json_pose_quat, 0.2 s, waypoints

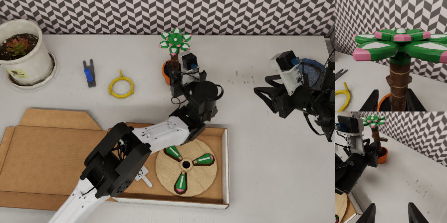R 416 -244 189, 62 61 -48, 69 -72 -2, 43. L 537 -21 118, 89 46 1, 46 -89 -2, 38. Camera -1 -5 851, 46 1 -89, 1 -100 0
{"right": {"position": [0.416, -0.244, 0.189], "rotation": [0.198, -0.801, -0.317, -0.468], "gripper": 0.043}, "left": {"position": [0.537, -0.021, 0.118], "rotation": [0.173, -0.686, -0.161, -0.688], "gripper": 0.038}}

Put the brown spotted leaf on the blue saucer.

{"right": {"rotation": [0.193, -0.803, -0.318, -0.466], "gripper": 0.042}, "left": {"position": [0.552, -0.022, 0.117], "rotation": [0.163, -0.688, -0.148, -0.691]}}
